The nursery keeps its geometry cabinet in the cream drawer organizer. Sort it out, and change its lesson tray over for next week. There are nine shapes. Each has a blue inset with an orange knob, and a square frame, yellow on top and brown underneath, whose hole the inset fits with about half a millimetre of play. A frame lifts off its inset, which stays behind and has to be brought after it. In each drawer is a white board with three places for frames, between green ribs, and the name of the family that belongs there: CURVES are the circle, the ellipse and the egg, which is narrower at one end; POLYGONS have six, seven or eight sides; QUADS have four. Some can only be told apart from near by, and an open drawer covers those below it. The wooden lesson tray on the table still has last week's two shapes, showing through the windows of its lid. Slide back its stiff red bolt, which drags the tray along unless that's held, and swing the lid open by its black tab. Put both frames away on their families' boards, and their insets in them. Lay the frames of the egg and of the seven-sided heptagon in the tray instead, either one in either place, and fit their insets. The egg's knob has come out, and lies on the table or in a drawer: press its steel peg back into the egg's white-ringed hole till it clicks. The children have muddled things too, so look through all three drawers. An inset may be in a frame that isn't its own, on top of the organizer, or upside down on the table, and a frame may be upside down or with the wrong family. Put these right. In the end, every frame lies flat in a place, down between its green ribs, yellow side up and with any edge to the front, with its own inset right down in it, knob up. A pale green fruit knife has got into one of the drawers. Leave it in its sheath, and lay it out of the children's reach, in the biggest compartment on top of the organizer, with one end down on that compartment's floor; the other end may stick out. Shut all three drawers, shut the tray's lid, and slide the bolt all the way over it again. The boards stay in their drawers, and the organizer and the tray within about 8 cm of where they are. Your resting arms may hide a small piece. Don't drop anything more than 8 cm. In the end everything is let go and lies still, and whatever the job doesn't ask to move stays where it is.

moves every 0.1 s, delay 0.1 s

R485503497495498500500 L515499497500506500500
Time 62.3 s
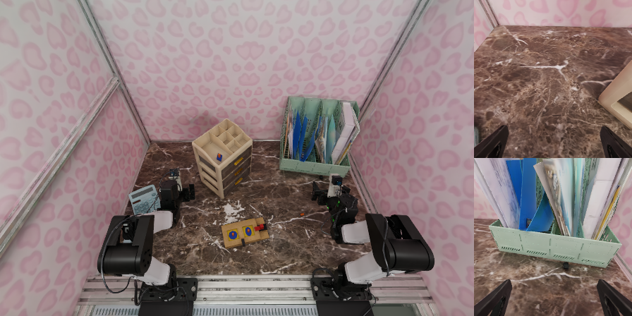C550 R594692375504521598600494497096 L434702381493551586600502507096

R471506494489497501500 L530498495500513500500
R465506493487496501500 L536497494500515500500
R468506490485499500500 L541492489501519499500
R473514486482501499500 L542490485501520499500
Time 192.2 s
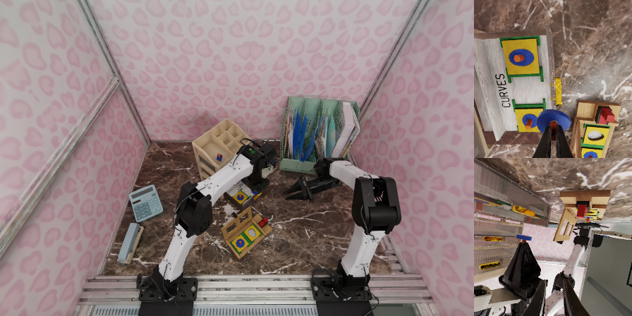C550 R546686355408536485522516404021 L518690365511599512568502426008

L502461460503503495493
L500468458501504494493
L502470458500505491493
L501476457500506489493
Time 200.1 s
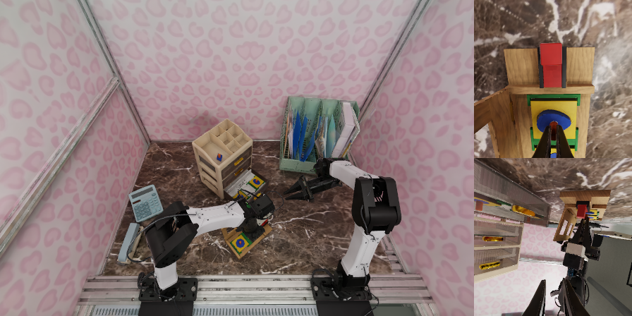C550 R546686355408536485522516404021 L513713330514598511561500421008

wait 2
L500501500
L500502500
L500503500
L500504500
L500504500499500501493
L500503500
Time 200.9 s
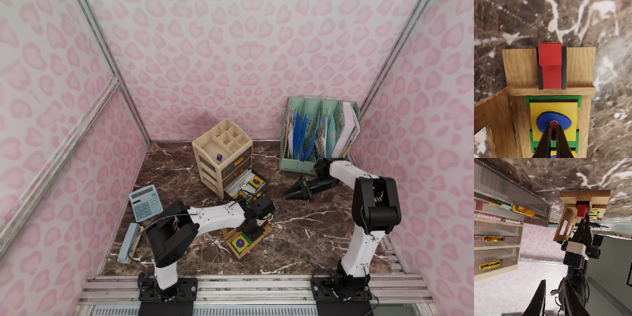C550 R546686355408536485522516404021 L513714330514598511560500420008

hold
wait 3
R496503499507496498500 L500501500500500501514
R493506498514493496500 L500501500500500501513
R492509499521490495500 L500501500500500500511
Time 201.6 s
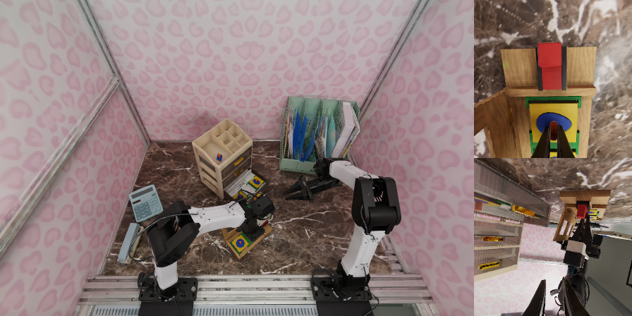C550 R546686355408536484523516404021 L513714330514598511560500420009

R493511501526489494500 L501497500
R496512504528489493500 L501485501
R496514506529489493500 L501474501
R497514508530489493500 L501467501
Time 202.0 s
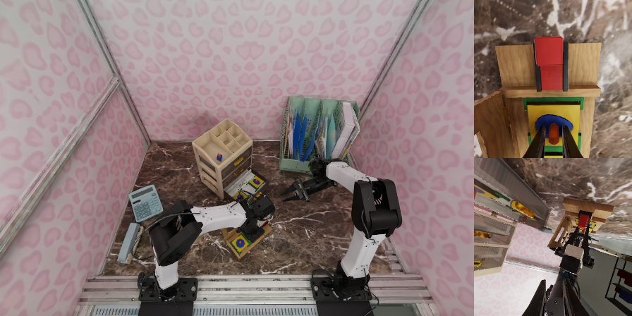C550 R542688354412544483534533412021 L513715329512599509560500420019

R498514509530489493500 L502463501
R499514511531490492500 L499463500501500497500
R500513513531490492500 L496465498501500497500
R501512514531491492506 L490460495501500495500
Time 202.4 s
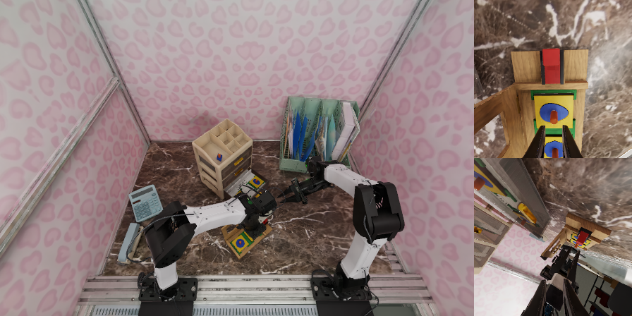C550 R541691354417553486545550426021 L514707330513599510560500420019

R501512516530491492506 L486453492502501493500
R502510515525493493500 L488458493502501492500
R502509515523494493506 L483460492502500492500
R503508515523495493506 L476465492502499493500
